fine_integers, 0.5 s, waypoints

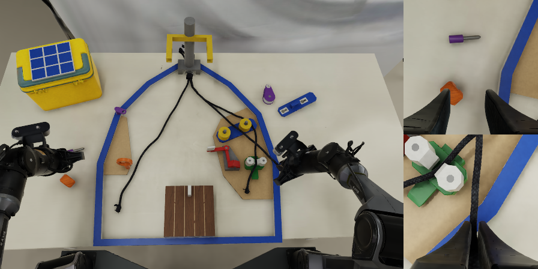R 276 -274 60, 23 26 -94, 64 -77 -5, 6. L 261 352 151, 35 7 -93, 21 -98 0, 30. Camera 9 14 857, 42 -5 -90, -2 -100 5
27606,-27353,6038,-27676,-9928,-4561,579,26139,35237,15089,-30349,-3251,-5686,3000

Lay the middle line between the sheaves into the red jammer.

28117,-26810,7359,-28726,-10021,-3068,0,28734,32010,15026,-31275,-4621,-5516,3030
